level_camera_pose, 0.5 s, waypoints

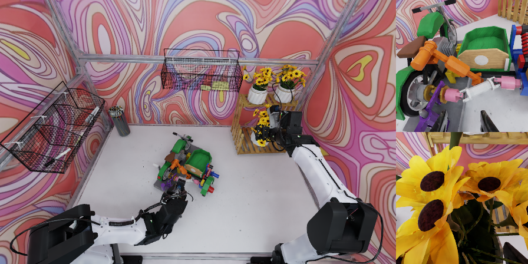R 315 552 554, -7 58 81, 100 1 8, 84. L -65 711 355, 18 31 93, 94 24 -26, 33. Camera 818, 2 72 70, 100 -2 0
R579638388493558581600501508084 L484678339518531593594524474033

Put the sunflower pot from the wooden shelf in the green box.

R542634383472563573593500536043 L484678339518531593594524474031
